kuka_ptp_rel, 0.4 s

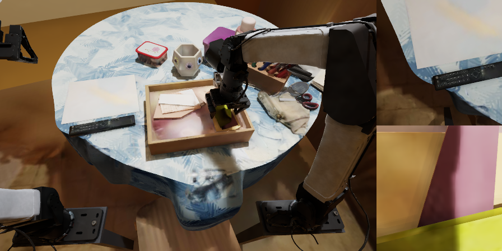R joints 28 109 81 -61 0 20, 312 -144 57, 1 0 -100, 14 -99 0, 80. L joints 13 76 97 -84 5 11, 272 357 301, 47 2 -88, 1 -100 -2, 95. Camera -86 -1 547, 58 -4 -81, -4 -100 2

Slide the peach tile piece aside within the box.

R: PTP_REL {A1 -0.35, A2 -1.56, A3 6.77, A4 -8.43, A5 0.00, A6 -0.34}
R: GRIP(39.7)
L: PTP_REL {A1 -12.24, A2 1.55, A3 -3.93, A4 3.38, A5 -2.90, A6 -3.49}
